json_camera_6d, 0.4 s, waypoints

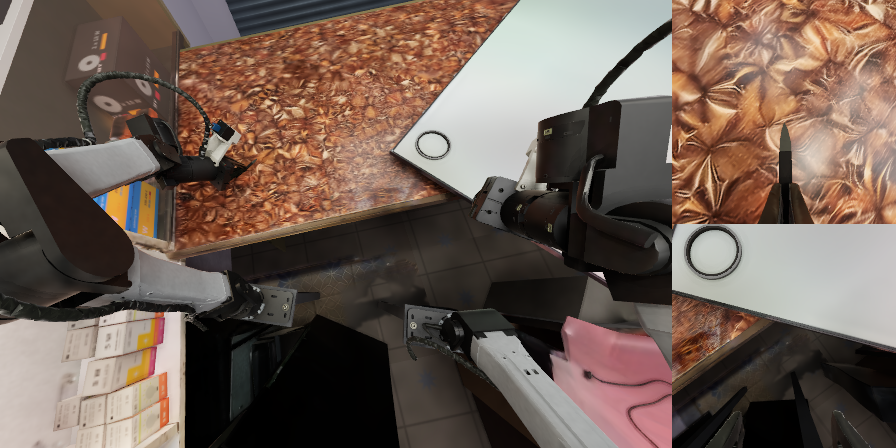R 270 -32 369, 25 -18 95, 91 37 -17, 56. L -255 -152 588, 49 -24 84, 74 62 -26, 7. Camera 559, -6 -30 -95
{"right": {"position": [0.270, -0.032, 0.369], "rotation": [0.320, -0.911, -0.262, 0.913, 0.370, -0.171], "gripper": 0.056}, "left": {"position": [-0.255, -0.152, 0.588], "rotation": [0.457, -0.750, -0.479, 0.744, 0.617, -0.256], "gripper": 0.007}}

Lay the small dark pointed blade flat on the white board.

{"right": {"position": [0.270, -0.032, 0.369], "rotation": [0.320, -0.911, -0.260, 0.913, 0.370, -0.172], "gripper": 0.057}, "left": {"position": [-0.135, -0.243, 0.596], "rotation": [0.561, -0.708, -0.430, 0.663, 0.695, -0.278], "gripper": 0.002}}
